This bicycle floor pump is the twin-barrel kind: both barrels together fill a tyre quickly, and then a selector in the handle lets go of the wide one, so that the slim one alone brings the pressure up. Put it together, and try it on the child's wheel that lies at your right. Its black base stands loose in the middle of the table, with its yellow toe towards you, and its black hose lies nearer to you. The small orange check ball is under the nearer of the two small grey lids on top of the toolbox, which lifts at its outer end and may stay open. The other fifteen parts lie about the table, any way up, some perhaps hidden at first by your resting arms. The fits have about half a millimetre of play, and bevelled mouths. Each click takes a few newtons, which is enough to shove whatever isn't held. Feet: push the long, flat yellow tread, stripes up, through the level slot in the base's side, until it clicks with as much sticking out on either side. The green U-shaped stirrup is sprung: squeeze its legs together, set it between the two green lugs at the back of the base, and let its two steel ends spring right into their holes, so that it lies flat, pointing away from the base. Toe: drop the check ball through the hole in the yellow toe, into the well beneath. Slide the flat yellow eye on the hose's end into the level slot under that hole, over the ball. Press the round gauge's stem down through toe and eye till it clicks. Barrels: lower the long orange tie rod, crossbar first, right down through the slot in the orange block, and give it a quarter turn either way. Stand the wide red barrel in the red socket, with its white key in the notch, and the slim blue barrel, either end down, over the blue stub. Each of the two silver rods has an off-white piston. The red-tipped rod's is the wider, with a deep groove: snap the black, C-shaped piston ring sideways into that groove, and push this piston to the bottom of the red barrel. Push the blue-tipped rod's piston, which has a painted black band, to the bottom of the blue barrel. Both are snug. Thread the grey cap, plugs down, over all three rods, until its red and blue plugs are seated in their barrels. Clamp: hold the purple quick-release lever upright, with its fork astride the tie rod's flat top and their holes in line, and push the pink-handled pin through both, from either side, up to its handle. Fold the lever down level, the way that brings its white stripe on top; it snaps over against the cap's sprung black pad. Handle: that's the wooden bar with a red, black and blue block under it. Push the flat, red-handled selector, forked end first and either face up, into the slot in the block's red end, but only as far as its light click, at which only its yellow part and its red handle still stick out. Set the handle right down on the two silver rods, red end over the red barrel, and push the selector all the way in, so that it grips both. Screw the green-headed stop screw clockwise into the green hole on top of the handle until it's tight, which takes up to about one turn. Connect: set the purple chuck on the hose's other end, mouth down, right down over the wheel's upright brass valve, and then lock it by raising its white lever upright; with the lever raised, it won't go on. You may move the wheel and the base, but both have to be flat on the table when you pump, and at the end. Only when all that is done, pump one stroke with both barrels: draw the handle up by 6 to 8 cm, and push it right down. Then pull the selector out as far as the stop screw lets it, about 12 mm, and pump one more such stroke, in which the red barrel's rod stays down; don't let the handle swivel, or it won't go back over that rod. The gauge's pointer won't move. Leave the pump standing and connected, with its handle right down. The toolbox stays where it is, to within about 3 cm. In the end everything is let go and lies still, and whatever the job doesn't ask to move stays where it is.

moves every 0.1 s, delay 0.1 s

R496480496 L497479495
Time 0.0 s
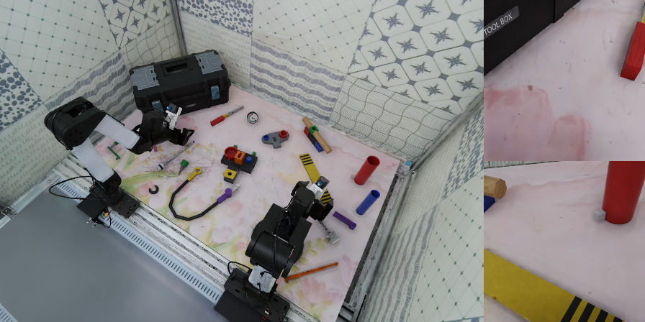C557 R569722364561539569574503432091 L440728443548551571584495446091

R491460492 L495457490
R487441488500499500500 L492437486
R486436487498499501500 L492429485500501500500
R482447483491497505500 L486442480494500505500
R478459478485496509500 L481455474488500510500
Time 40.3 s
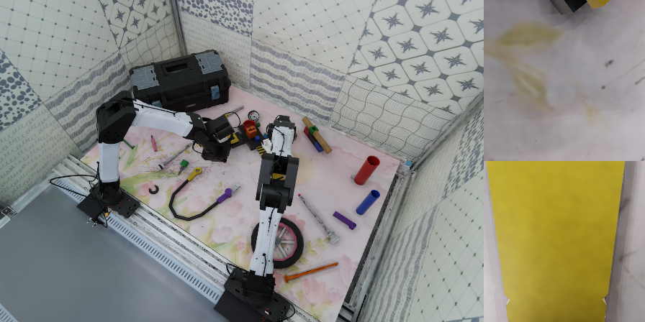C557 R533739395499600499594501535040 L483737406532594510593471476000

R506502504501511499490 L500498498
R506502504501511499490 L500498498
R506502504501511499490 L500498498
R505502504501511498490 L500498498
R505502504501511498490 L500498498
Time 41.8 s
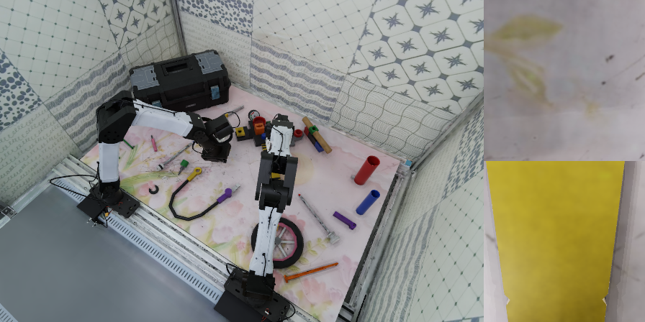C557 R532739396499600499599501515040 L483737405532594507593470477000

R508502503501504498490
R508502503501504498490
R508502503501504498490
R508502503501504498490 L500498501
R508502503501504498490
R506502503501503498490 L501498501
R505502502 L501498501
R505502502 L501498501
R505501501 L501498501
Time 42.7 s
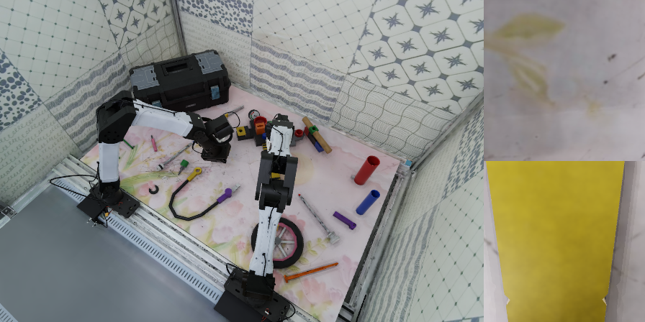C557 R532739396499600499599501513040 L483737405532594507593470477000

R505501501 L501498501
R504501501 L501498501
R504502501 L501498501
R504501501 L501498501
R504502501 L501498501
R504502501 L501498501
R505501501 L501498501
R504501501 L501498500
R504501501 L501498501
R504501501
R504502501500503499490
R504501501500505499490 L501498501
R504501501500506499490
R503501501500507499490
R503501501500507499490
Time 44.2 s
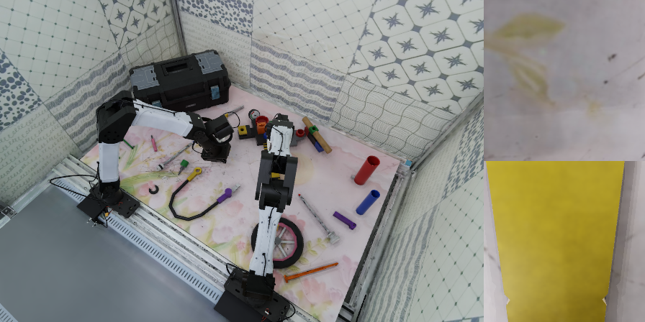C557 R532740396499600500600501509040 L483737405532594507593470477000

R503501501500508499490
R502501501500508499490
R502501500500508499490
R502501500500508499490
R502501500500509499490
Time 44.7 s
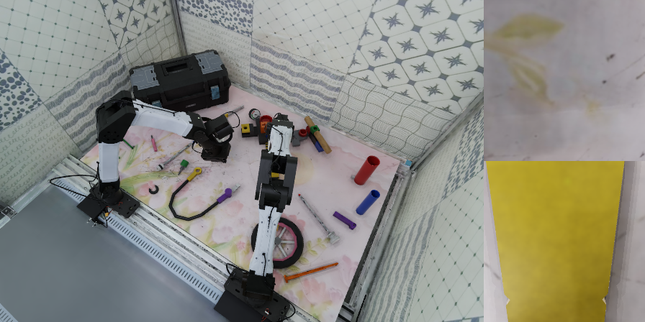C557 R532740396499600500600501501039 L483737405532594507593470477000

R503501500500509499490
R502501500500509499490
R502501500500508499490
R502501501500508499490
R502501500500508499490
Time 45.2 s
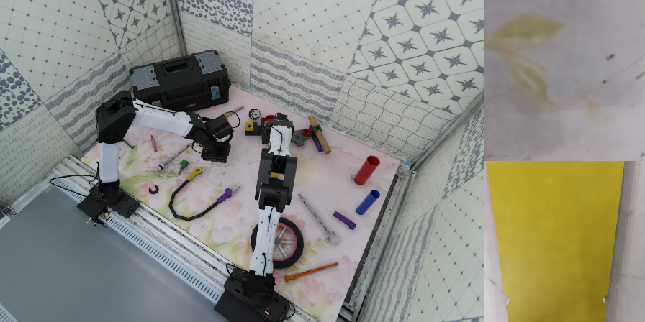C557 R531740397499600500600501492039 L483736405532594507593470477000

R502501501500508499490
R502501500499509498490
R503501500499509498490
R503501500499509499490
R503501499500508499490
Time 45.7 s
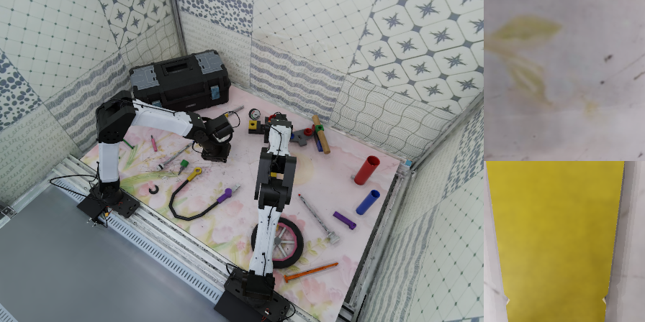C557 R531740397499600501599501484039 L483736405532594508593470477000

R503501499500508499490
R503501499499508499490
R503501498499509499490
R503501498499509499490
R502501499499509499490
